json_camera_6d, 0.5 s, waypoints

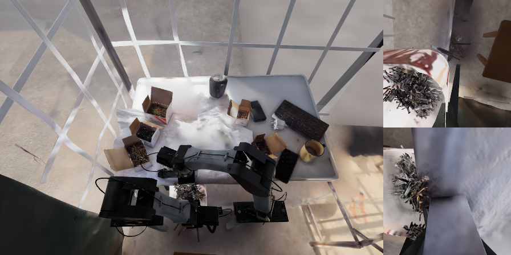R -19 212 888, 5 44 90, -7 -89 44, 44. L 16 366 875, 12 33 94, 12 93 -34, 3. Camera 906, -1 -50 -87
{"right": {"position": [-0.019, 0.212, 0.888], "rotation": [-0.996, 0.084, 0.011, -0.070, -0.893, 0.445], "gripper": 0.044}, "left": {"position": [0.016, 0.366, 0.875], "rotation": [0.986, -0.153, -0.069, 0.121, 0.932, -0.343], "gripper": 0.003}}

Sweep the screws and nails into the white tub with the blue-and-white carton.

{"right": {"position": [-0.015, 0.220, 0.850], "rotation": [-0.997, 0.079, -0.008, -0.074, -0.898, 0.433], "gripper": 0.042}, "left": {"position": [0.016, 0.367, 0.875], "rotation": [0.986, -0.154, -0.065, 0.122, 0.930, -0.347], "gripper": 0.000}}
